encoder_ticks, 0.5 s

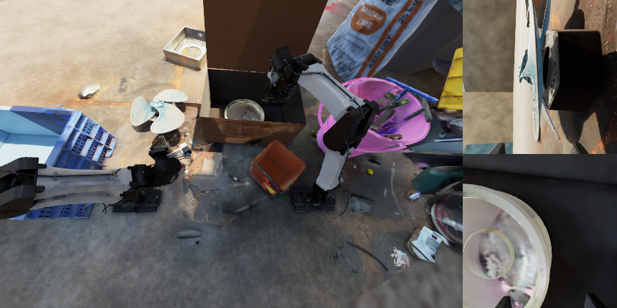R joints 26 119 117 -68 3 21, 433 -194 169, 33 10 -94, 10 -99 -7, 52. L joints -69 64 14 7 -76 42, 222 278 126, 97 18 -17, -15 -12 -98, 44. Camera -84 16 710, 39 -5 -92, -1 -100 5
2348,3407,3379,1275,2085,2281,52,1262,2777,2205,2131,1185,2527,44

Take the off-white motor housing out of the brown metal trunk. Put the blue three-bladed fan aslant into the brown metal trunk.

2380,3451,3407,1214,2128,2346,52,1262,2777,2205,2131,1186,2527,44
